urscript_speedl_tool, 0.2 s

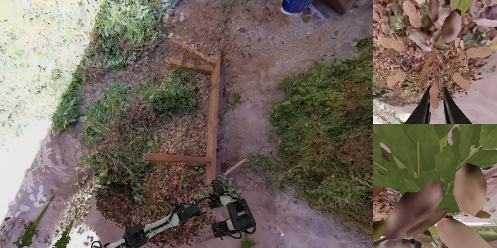R 144 1440 132, -42 91 -6, 15 0 -99, 31. L -27 1373 65, -4 99 16, 62 15 -77, 23. Camera 1520, 0 89 45, 100 0 0

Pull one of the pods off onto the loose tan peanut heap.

speedl(in_tool([0.001, 0.002, 0.000, 0.00, 0.00, 0.00]), a=5) # right
rq_move(255) # right
speedl(in_tool([0.002, -0.001, -0.001, -0.01, 0.01, -0.01]), a=5) # left
rq_move(212) # left
